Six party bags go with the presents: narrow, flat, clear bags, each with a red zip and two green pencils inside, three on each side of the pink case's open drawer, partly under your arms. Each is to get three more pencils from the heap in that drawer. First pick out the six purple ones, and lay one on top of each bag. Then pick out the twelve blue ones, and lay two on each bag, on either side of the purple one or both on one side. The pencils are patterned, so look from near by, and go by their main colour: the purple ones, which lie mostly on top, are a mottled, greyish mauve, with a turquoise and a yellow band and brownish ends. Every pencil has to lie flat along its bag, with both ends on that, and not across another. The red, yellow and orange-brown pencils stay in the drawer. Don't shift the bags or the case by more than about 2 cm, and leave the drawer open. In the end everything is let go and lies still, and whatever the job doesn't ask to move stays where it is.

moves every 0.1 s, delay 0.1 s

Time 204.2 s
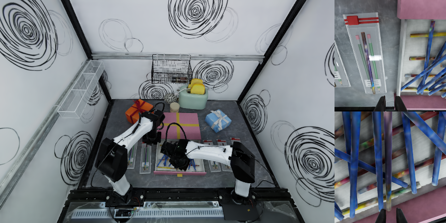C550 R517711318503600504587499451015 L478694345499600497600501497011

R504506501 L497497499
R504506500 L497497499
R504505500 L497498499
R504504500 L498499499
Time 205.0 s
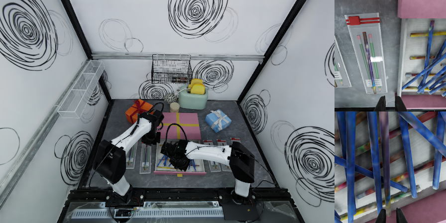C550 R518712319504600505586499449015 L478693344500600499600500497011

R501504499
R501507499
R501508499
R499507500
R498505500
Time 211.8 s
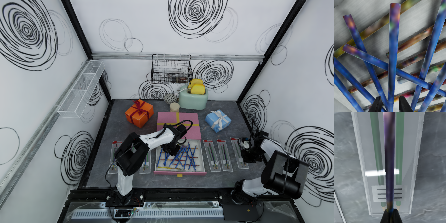C550 R623716328502600502600499494006 L505712339500600500586500449020

R498512493497500502495 L498506499
R498512493497501502495 L498505499
R498510494497501502495 L499503499
R498505497
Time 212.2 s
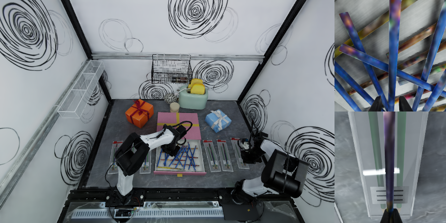C550 R623718327501600500600499493006 L505714339500600500585500448020

R499502499
hold
hold
hold
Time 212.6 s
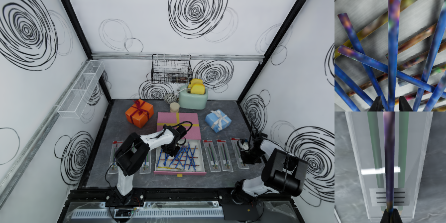C550 R623719326500600499600500493006 L505714339500600500585500447020

hold
R499500500500500500514
R500500500500500500505
hold
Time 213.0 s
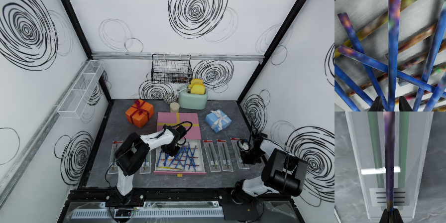C550 R623719326500600499600500493011 L505714339500600500585500447020

hold
hold
hold
hold
L500499500500500500480
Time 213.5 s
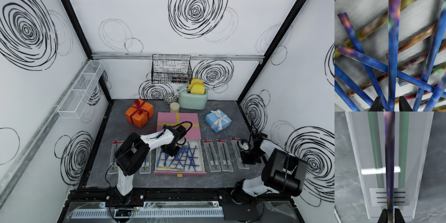C550 R623719326500600499600500493011 L505714339500600500585500447020

L500499500500500500480
L500499500500500500494
L500499500500500500495
L500499500500500500495
L500499500500500500495
R500493500 L500497500
R500486500 L500494500
R496470502 L500489500
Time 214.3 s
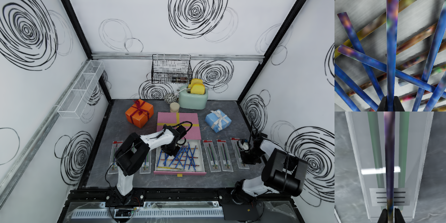C550 R623719326500600499600500493011 L505714339500600500585500447006

R493455504 L501485501
R474447508 L502478502
R455448508 L503472504
R437458505497500501500 L500464504502498498495
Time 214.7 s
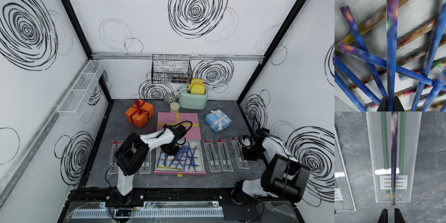C550 R619707329502600502600499495011 L504712338498600499585501447006

R432466504496503502500 L497457504502495498495
R430474504497505501500 L493457504502488498495
R431479506498507500500 L489460505502482498495
R431483509499509500500 L485468505501477499495
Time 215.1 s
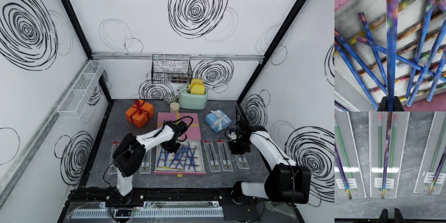C550 R596698333500600501600500504011 L504703339499600500587501451006

R432487511499510500500 L483473506501474499495
R432490513499510500500 L482476506501473499495
R431491514500509499500 L481477508501473499495
R434493515500509499500 L481479509502476498495
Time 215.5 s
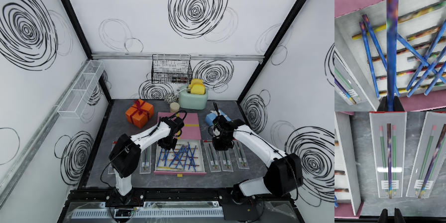C550 R572695337500600500600500504011 L499698340498600498596502472006

R437494514500508499500 L481481510502478498495
R451495511500508499500 L483484508503483498495
R463496508501507499500 L486487506502487498495
R481496504501506499500 L491489504502492498495
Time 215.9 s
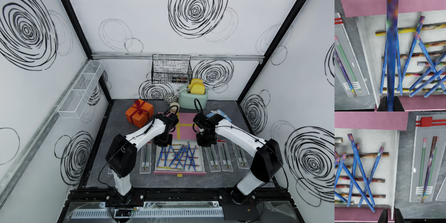C550 R552694342500600499600500501011 L493695343498600498600502491006

R492496502500504499500 L495491501502495498495
R498496501500503499500 L497491500502497498495
R499496501 L498491500502498498495
R499497501 L498492500502498499495
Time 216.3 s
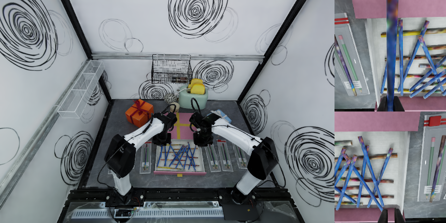C550 R549694342500600499600500497011 L492695344498600498600502495006

R499497502 L498493500502498499495
R499498502 L498494500
R499499501 L498496500
L498499500
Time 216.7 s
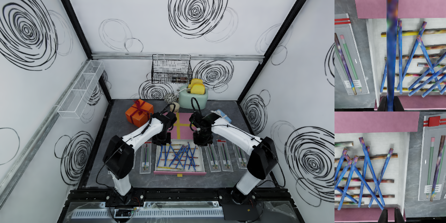C550 R548693342500600499600500496011 L492693344500600500600500496006

hold
hold
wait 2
R495506498501497499505 L486503496
R489512494500494499505 L472506491500499500495
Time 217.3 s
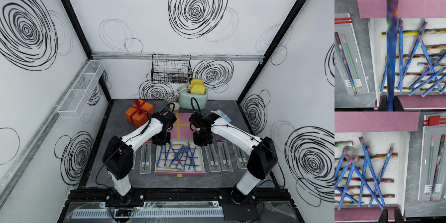C550 R548693342500600499600500496011 L491693344500600500600500497006

R482525494500488500500 L453511486500498500495
R480537496499484500500 L445514486
R485542499499486500500 L446524488503500498495
R489541501500489501500 L450533490503501498495
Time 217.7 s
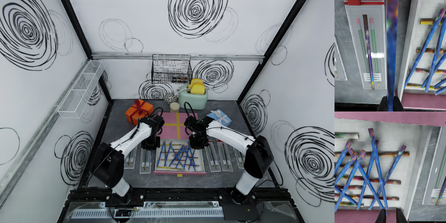C550 R543700340502600498600498507015 L474697337498600496600502504006

R493533503502493502500 L466538497504502498495
R495528504502495502500 L479539503505504498495
R495523505502496502500 L494533511506505497495
R496521504501497502500 L501528514507505497495
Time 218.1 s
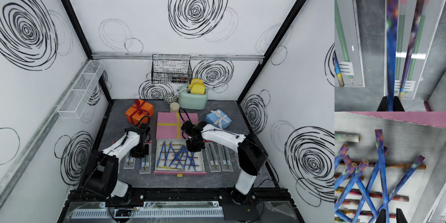C550 R541710340502600498599498512015 L460710331498600494600503507006

R498517503 L504522516506504498495
R499515502 L505520513504503498495
R499513501 L504516510503503499495
R500513500 L503513508503503499495
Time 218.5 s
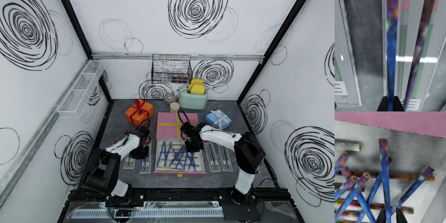C550 R540713341502600499599499513015 L460716333499600498600501506006

R501510500 L503509507502502499495
R502508498 L503507506
R502506498 L502505505
R503506497 L502505504
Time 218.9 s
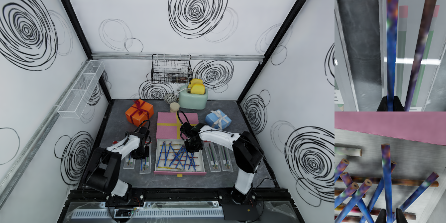C550 R540715342501600499599499513015 L461718333500600500600500505006

R503506497 L502505503
R503506497 L502505503
R502505498 L501504502
R501503499 L501502502
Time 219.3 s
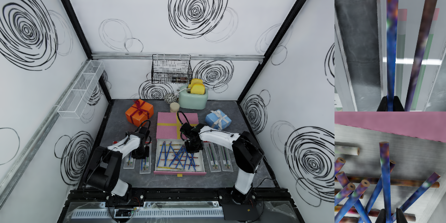C550 R540716341502600499599499514015 L461719334500600500600500505006

hold
hold
hold
hold
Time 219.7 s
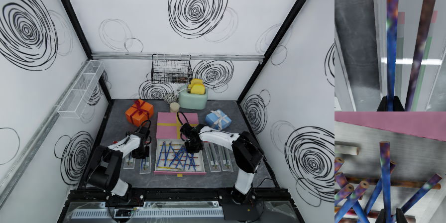C550 R540716341501600499599499515015 L461719334500600500600500504006

R500500499500500500485 L500499500500500500514
R500500499500500500485 L500499500500500500505
R500500500500500500495
R500500500500501500495
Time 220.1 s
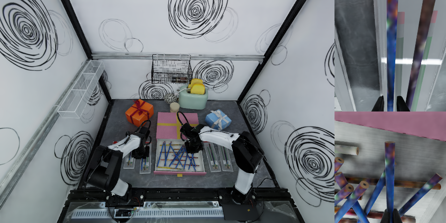C550 R540716341501600499599499515006 L461719334500600500600500504013

R500500500500500500495
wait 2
R500496500 L500493500
R500493500 L500487500
R500488500 L502472501
R499484501 L503459503
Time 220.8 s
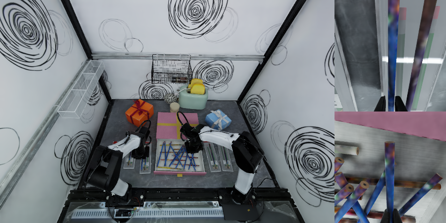C550 R540716341501600499599499515006 L461718334499600498600501504011

R499475501 L515445506502501499500
R498466502 L525439506500502500500
R500452503502502501495 L541447506498503501500
R503441502502505502495 L550459506497502501500
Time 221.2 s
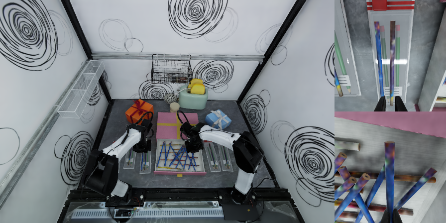C550 R540713341503600497599498515006 L467701339501600504600499500011

R512440501503510502495 L552479505495501502500
R521445500502516501495 L550489506495499503500
R527461498501516500495 L540494506496497502500
R526473498500514500495 L532495505498496501500
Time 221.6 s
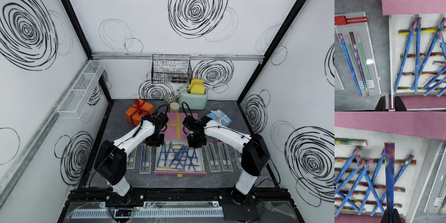C550 R543699342501600499600499507006 L485694343501600501600499494011

R517482498501509500495 L517496501498496501500
R509486498501506500495 L508497499499496501500
R505489497501503500495 L502498498499497501500
R503489497502503501495 L502498498
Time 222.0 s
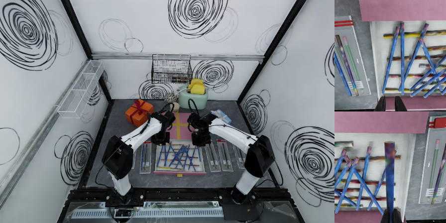C550 R547696343501600498600498499006 L491693345500600500600500496011

R503489498502502501495 L502498498
R503490499502502501495 L502498499
R502491499 L502499500
R502494500
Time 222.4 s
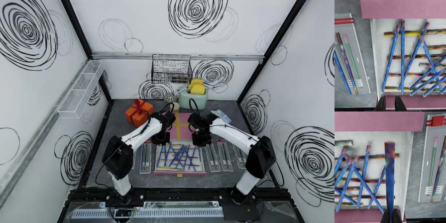C550 R548695342501600499600499498006 L491693344500600500600500497011

R501497501
R500498501
R500499502
R500498502
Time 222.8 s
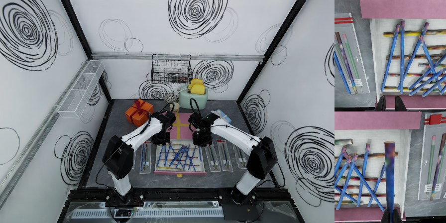C550 R548694342501600499600499497006 L491693344500600499600500498011

R500499502
R500499502
R499499502
R499499501
R499499501
R499499501
R499499501
R514504500 L505509496499499500505
R530508499501498500495 L511519491497498500505
R549524496500495500495 L514535491495496500500
R558538494500492499495 L514548491494494500500
R545549496500490500495 L510548495495494499500
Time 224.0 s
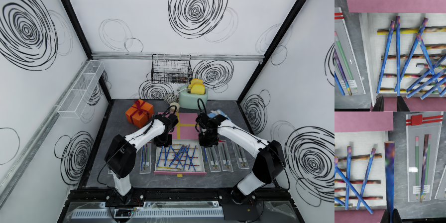C550 R559696341501600500600499495006 L494698342498600497600502498015

R529552500501489501495 L508542499498496498500
R510546506502489502495 L507531502501497497500
R501540507503492502495 L507525503501498497500
R497532507502494502495 L506521503501499497500
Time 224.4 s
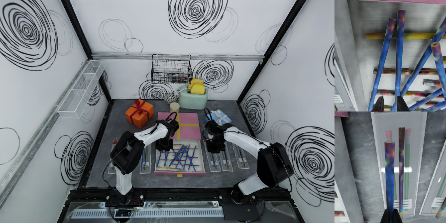C550 R570709338502600498600498501006 L495710341497600493600503502015

R499531503500496501495 L505518502
R500526500499497500495 L504516500
R500523498 L503513500
R500519497497498500495 L502510498
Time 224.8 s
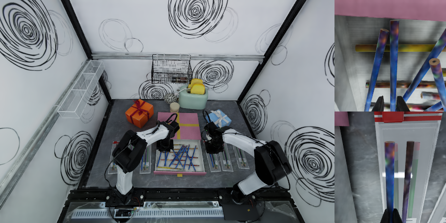C550 R570715341500600502600500504006 L497714343499600495600501502015

R501516496497498499495 L501508497
R502514494496499499495 L500506496
R502514493496499499495 L499506495
R502514492495499499495 L499506495
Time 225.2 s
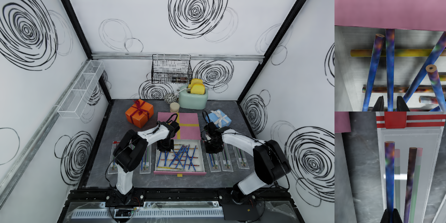C550 R569716342500600503600500504006 L498715344500600495600500502015

R502514492495499499495 L499506495
R502511493496499499495 L499505496
R501506496 L499503497
R500502498 L500502499
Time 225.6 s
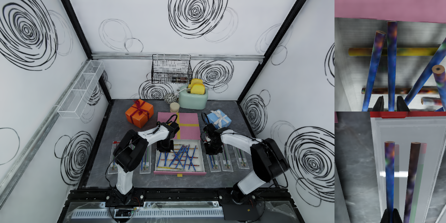C550 R570719340501600500600499504006 L497716343500600494600500502015

hold
hold
hold
hold
R500500500500500500514 L500500500500500500485
